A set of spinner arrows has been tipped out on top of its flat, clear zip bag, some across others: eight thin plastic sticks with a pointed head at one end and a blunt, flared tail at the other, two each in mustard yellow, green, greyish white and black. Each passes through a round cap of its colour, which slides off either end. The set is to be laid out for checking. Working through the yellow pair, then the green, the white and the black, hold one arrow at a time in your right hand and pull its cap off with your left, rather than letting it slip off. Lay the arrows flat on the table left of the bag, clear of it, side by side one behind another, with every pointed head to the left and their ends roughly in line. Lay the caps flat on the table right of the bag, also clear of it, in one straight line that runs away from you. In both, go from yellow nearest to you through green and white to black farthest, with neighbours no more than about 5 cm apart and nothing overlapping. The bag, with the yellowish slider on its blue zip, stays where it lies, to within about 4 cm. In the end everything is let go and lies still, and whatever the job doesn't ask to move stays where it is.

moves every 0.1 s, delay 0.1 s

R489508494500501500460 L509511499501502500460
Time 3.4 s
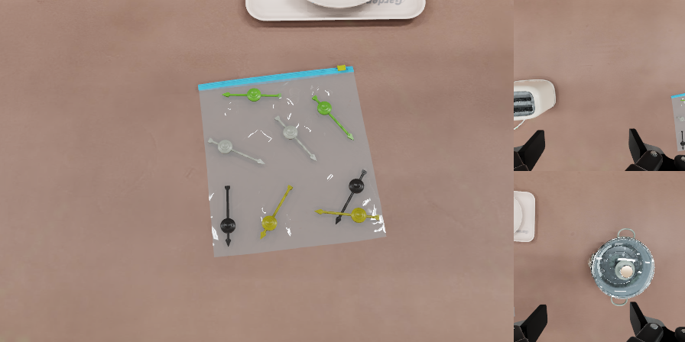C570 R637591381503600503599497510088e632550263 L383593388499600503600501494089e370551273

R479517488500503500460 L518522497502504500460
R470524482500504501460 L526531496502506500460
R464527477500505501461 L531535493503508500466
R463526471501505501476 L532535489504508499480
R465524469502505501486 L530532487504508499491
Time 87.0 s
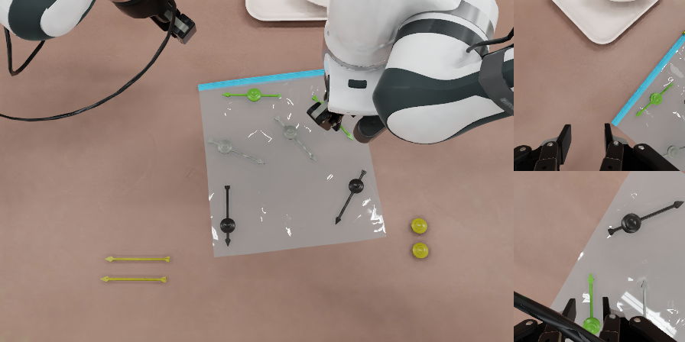C570 R527711346500600499423500436033e612575300 L464690373517597519574500432040e390561287

R498510502
R499509503
R499510504
R499511504e505512512
R499511503e505512513
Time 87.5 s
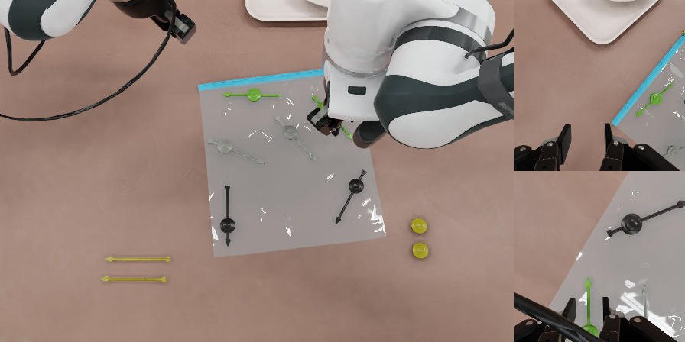C570 R527714346500600499423500436033e612577302 L464690373517597519574500432040e390561287

R498509503
R497506502
R496503503
R496502504
R496501504
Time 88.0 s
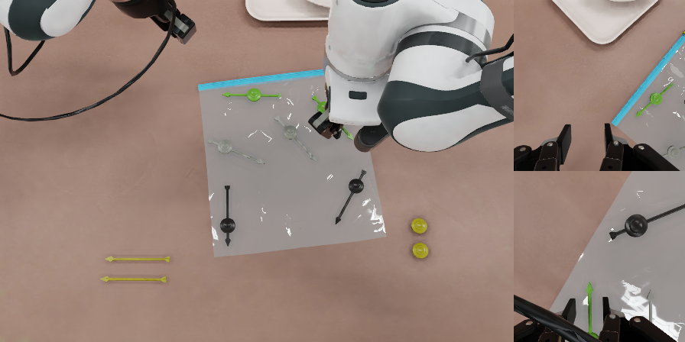C570 R528716346501600500423500436033e612578304 L464690373517597519574500432040e390561287

R496502503
R497502503
R499502502
hold
hold
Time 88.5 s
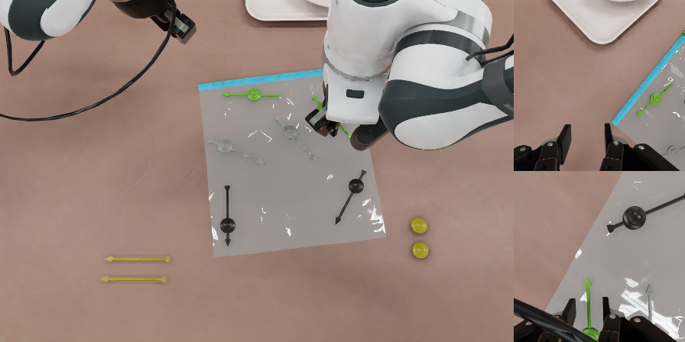C570 R527716347499600500422499437033e613579305 L464690373517597519574500432040e390561287

hold
R502499499
hold
hold
hold
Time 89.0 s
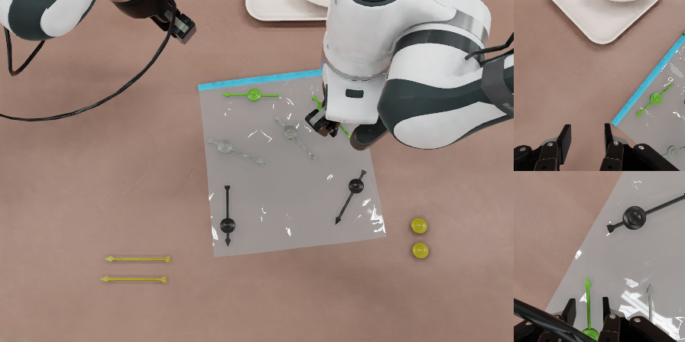C570 R527716346500600500422500437033e613580305 L464690373517597519574500432040e390561287

hold
R500499500500500500467
R500499500500500500467
R500499500500500500468
R501500498500500500483
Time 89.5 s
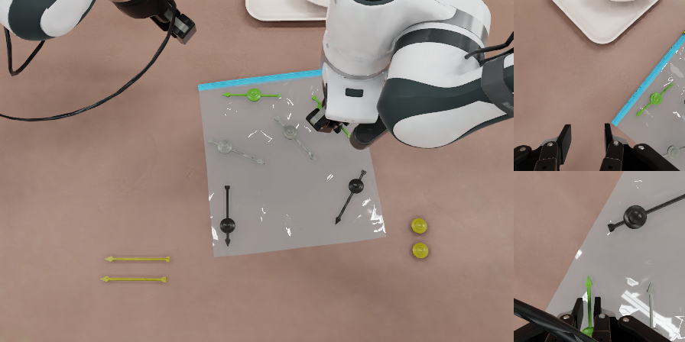C570 R527716347500600500422500437002e613580305 L464690373517597519574500432040e390561287

hold
hold
hold
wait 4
R501485499
R501471499
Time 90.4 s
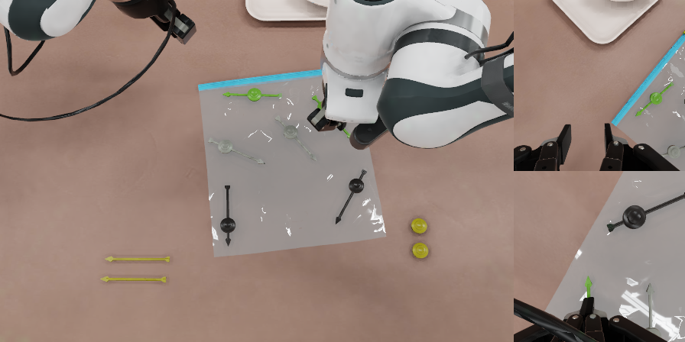C570 R527716347499600500422500437002e614579305 L464690373517597519574500432040e391561287

R508466496500505500498 L510501490501501499500
R517464495500511499498 L520502481502501498500
R531471491500518499498 L530504471503502497500
R540479487500522499498 L535505466504502496500
R547486483500525499498 L535507463505502495500
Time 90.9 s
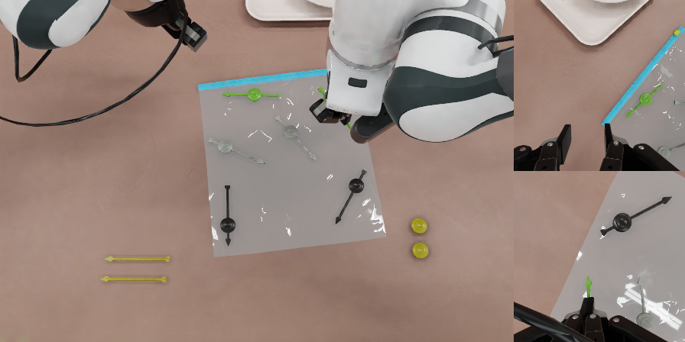C570 R530708345500600500414500448002e617573300 L472690367519596520573500431040e393561286

R548490482500527500498 L532507464505502495500
R549491481501528500498 L529507466505502495500
R548491482501528501498 L528506467505502495500
R548490482502529501498 L529506467505502495500
R548489483502529501498 L530506467505502494500
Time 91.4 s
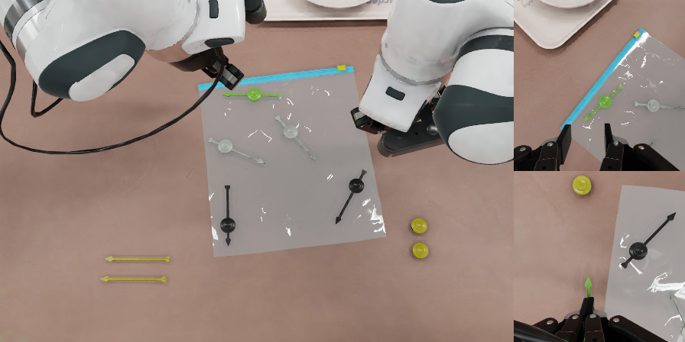C570 R547708337500600498402500480002e621564291 L484692354523594525571501430040e398561282

R547490484502529500498 L531506466505503494500
R547491485503528500498 L531507466505503494500
R545495486503528500498 L530507466505503494500
R544498487503528501498 L531507466504502494500
R540500489503526501498 L531507466504502494500
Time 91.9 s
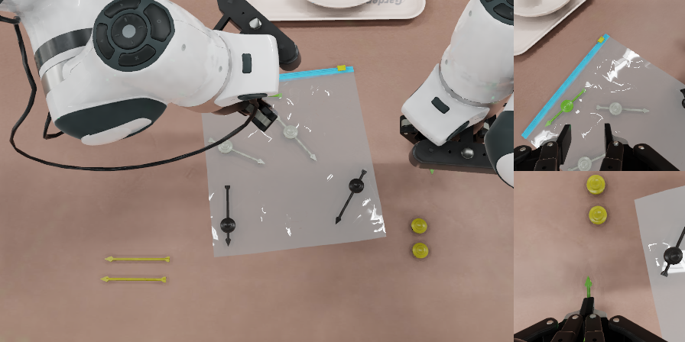C570 R563709330501600497401501516002e624558281 L497694342529591530569501428040e404562277

R537501491503524501498 L531507466504502494500
R525499497504540500498 L532507467504503494500
R514495502504557500498 L533507468503503495500
R504492506504570499498 L534506469503503495500
R498490508504575500498 L536506471504503494500
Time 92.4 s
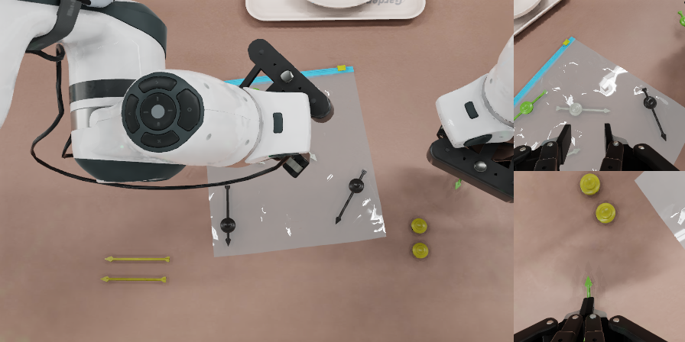C570 R573711325501600497425503566002e623555276 L508696328534588532567501426040e413564268

R496490508504577500498 L537506472504503494500
R497490509504578500498 L537507471504503494500
R498490508503578500498 L538508471504503494500
R499491508503578500498 L538508471504503494500
R498491508503578500498 L537508472505503494500
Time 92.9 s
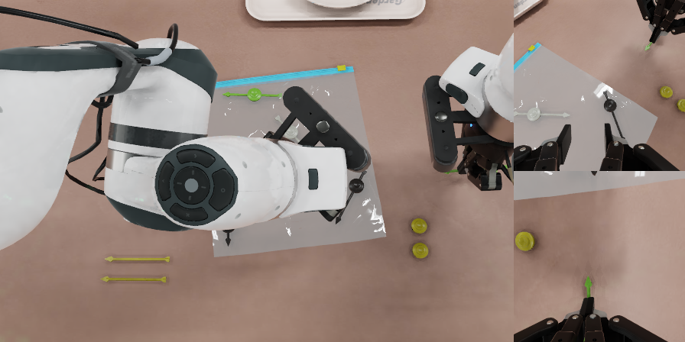C570 R573711325501600497516503599002e621555274 L520697315540585535566501424040e421568257

R498491508504578500498 L537508472505503494500
R498491507504578500498 L538509478504503494500
R498490506504579501498 L539511484504503494500
R498490506503579501498 L542515497504502494500
R498490506503579501498 L543518508504502494500
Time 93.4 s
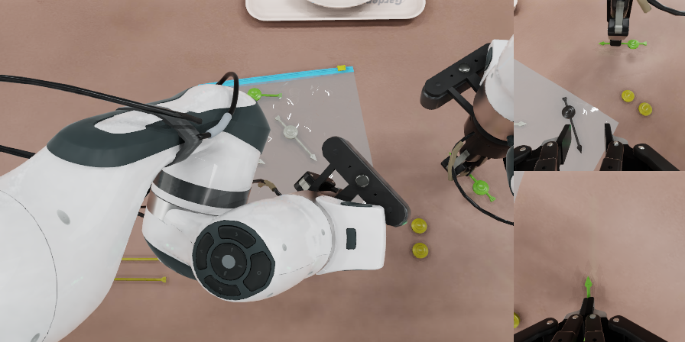C570 R573712325501600498593500537002e618555273 L533699305545581538563501422040e429575247

R498490506503579501498 L545521515504502494500
R498490506503579501498 L547523517503502493500
R498490505503579501498 L546521522502501494500
R498490505503579501498 L545519526501501495500
R498490505503556501498 L544516529499501496500
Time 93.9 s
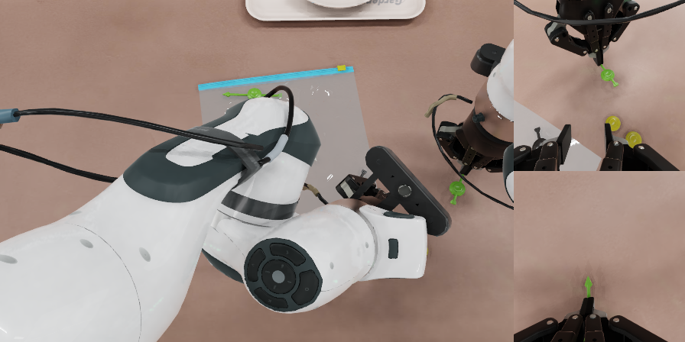C570 R573711326501600497581497442002e617554271 L548705308550576541561503421040e437587248

R498491505503534501498 L539512531499500497500
R498491505503516502498 L530509527
R499491506503507502498 L525507524
R499491505502503502498 L521507519
R498491505502502502498 L519507516
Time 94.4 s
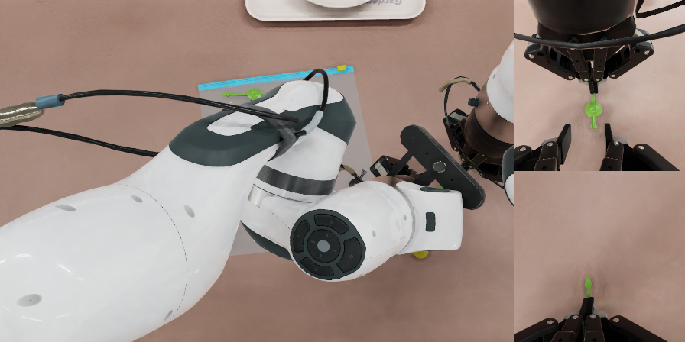C570 R573711326502600498562497421002e616554270 L559707316551575541562501421040e441595256

R498491505502501502498 L515507513
R498491504 L512507513
R499494502 L510507512
R500496500 L510507512
L509506511
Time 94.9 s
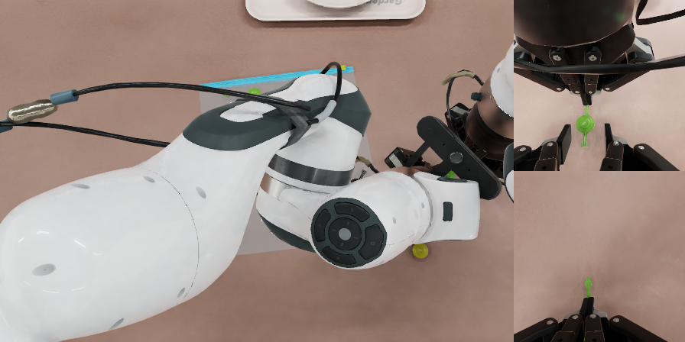C570 R572709327500600500560500420002e617553269 L564707319551575541562501421040e443598260

L509506511
R500502501 L509506511
R500502501 L507506510
R499502501 L505506508
R499502501 L503506507
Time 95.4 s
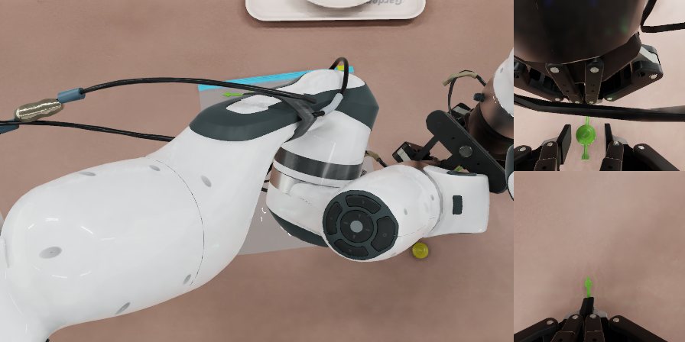C570 R573708327500600500561500421002e617553268 L566707321551575541562501421040e443600262

R499502501 L502506505
R499502501 L501506505
R499502501 L501505505
R499502501 L500504504
R499502501 L501502501
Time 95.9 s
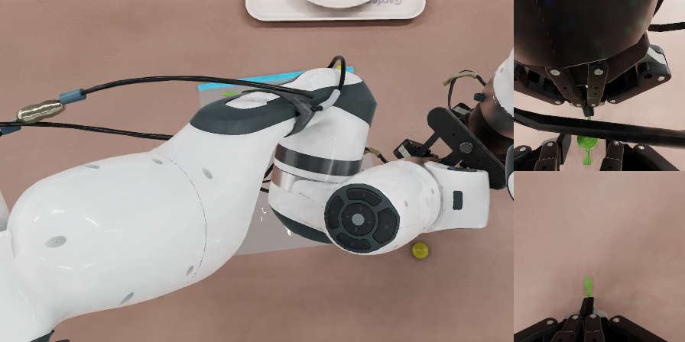C570 R573708327500600500561500421002e617553268 L566709322551576541561501421040e443601264

R499502501
R499502501 L501499498
R499502501 L501499498
R499502501
R499502501
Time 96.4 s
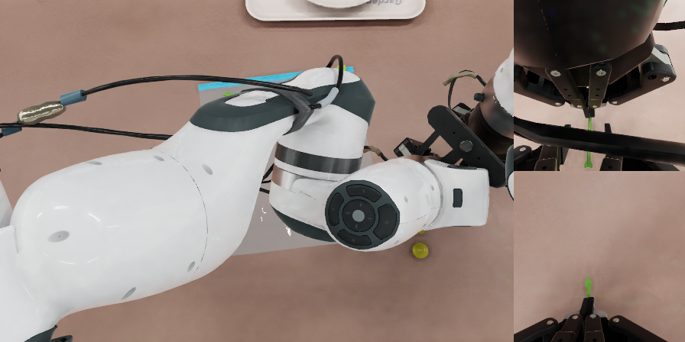C570 R573709327500600500561500421002e617553268 L567709322551576540561501421040e443602265

R499502501
R499502501
hold
hold
hold
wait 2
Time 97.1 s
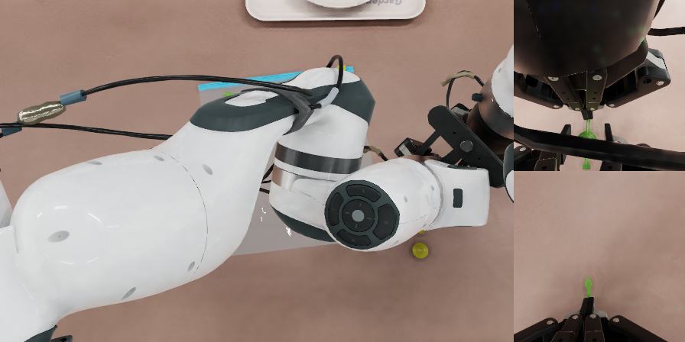C570 R572709327500600500561500421002e617554269 L567709322552576540561501421040e443602265

hold
hold
L499500500500500500461
L499500500500500500461
L498500500500500500461
L498500500500500500475
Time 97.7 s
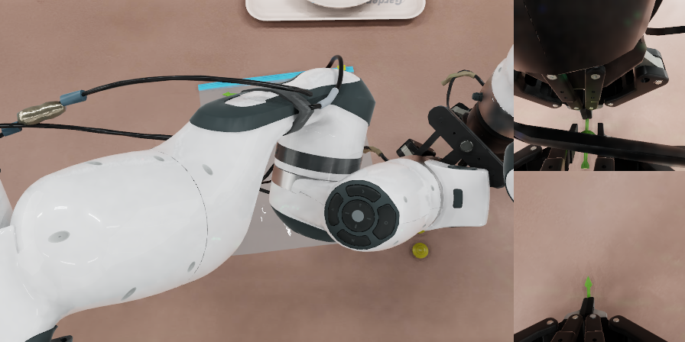C570 R572709327500600500561500421002e617554269 L567709322552576540561500420020e443602264

L498500500500500500480
L499500500500500500480
L499500499500500500480
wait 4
L495498497
L491495494
L485494489
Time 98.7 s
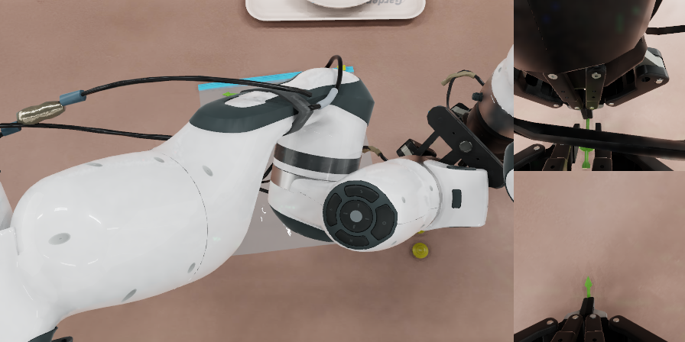C570 R572709327500600500561500421002e617554269 L567709322553575540560501420020e443601263

L480493485
L475493481
L472493480498497501490
L473494480498494500490
L474496483498491500490
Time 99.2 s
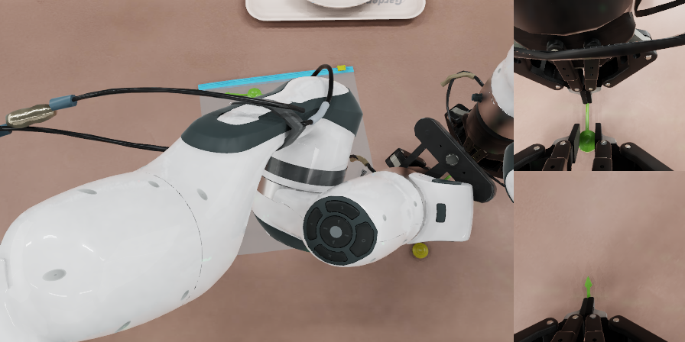C570 R572709327500600499561500421002e617554269 L561708317553575540559502420020e443598257

L479501488498484500490
L484506492498479500490
L488511496498480501490
L492514499499483501490
L495515502500487501490
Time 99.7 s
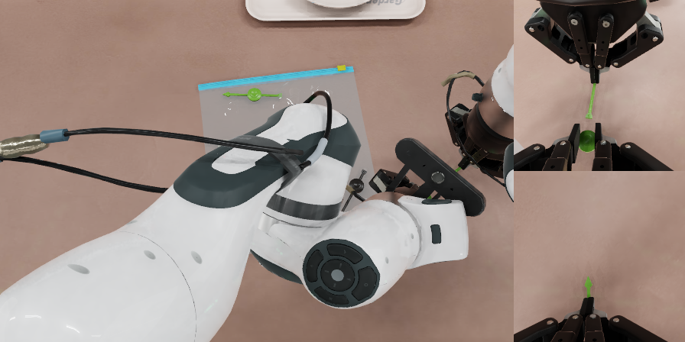C570 R572709327500600499561500421002e617554269 L556709313545576548573500432020e443597247

L497515506500491501490
L500515507501494500490
L502513507501496500490
L503512506501496500490
L505511504501497500490
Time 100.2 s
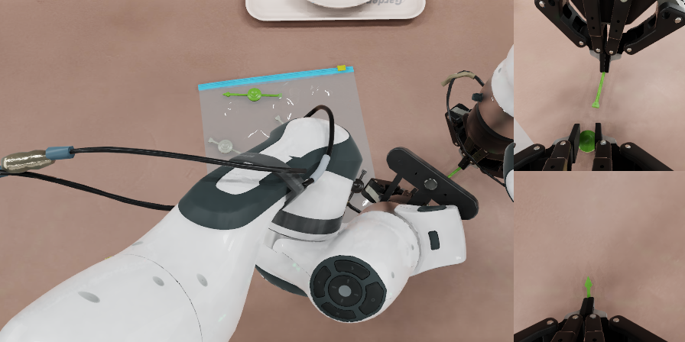C570 R572709327500600499561500421002e617554269 L554713314542576550577500436020e443599245

L506509503
L506507503
L505505503
L505504503
L505504503
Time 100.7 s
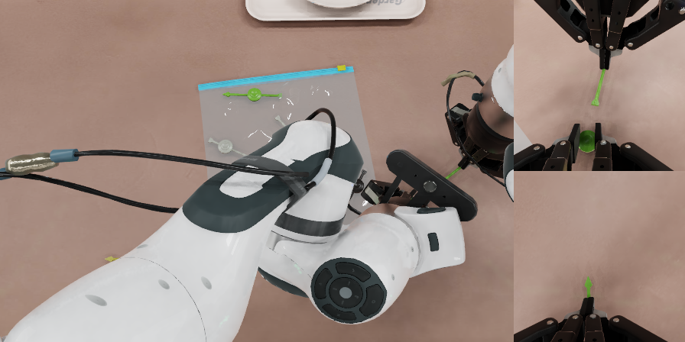C570 R572709327500600499561500421002e617554269 L555714314542576550577500436020e444600245

L504504503
L503504503
L501502503
L500501502
L499499502
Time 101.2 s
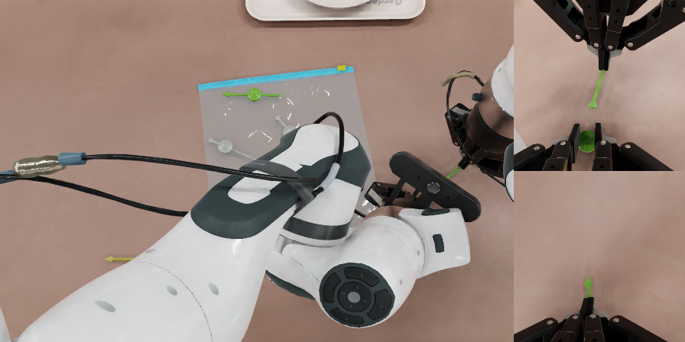C570 R572709327500600500561500421002e617554269 L556716314541576551578500438020e445602245

L499498501
L499499500
L499499500
hold
hold
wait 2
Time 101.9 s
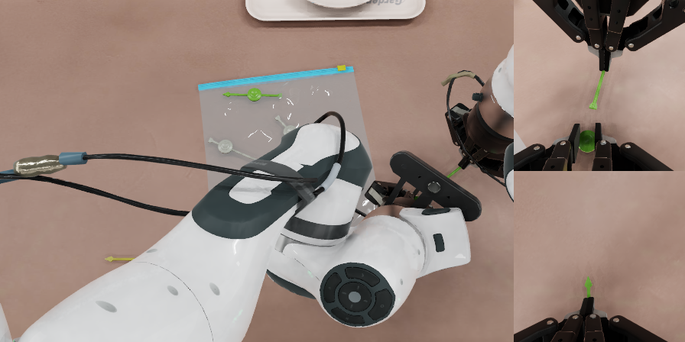C570 R572709327500600500561500421002e617554269 L556716314541575552578501438020e445602245

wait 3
L499499498
L499499498
L500499498
L499499498
L499499498
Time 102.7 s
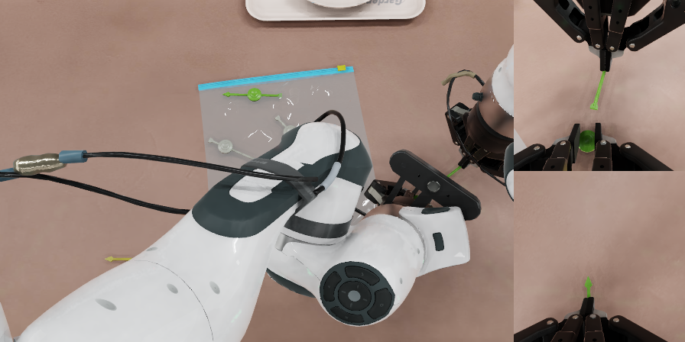C570 R572709327500600500561500421002e617553269 L556715315541575552578501438020e445602245

hold
L499501498
L498501499
L498501499
L498501500
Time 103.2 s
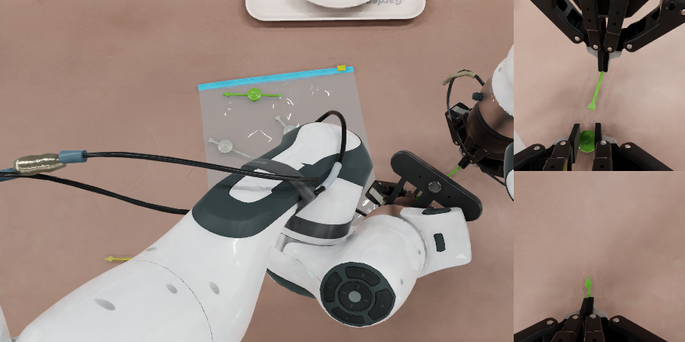C570 R572709327500600500561500421002e617553269 L556715314541575552578500438020e445602245

L498501500
L498500500500500500520
L498500500500500500520
L498500500500500500520
L498500500500500500513
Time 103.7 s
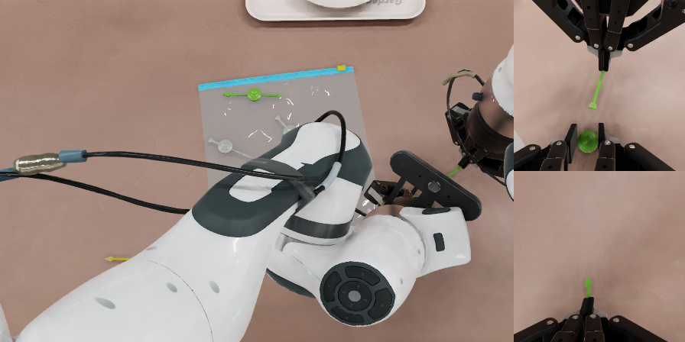C570 R572709327500600500561500421002e617553269 L556716314541576551578500438038e445602245

hold
hold
hold
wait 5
L501487499
L501474499
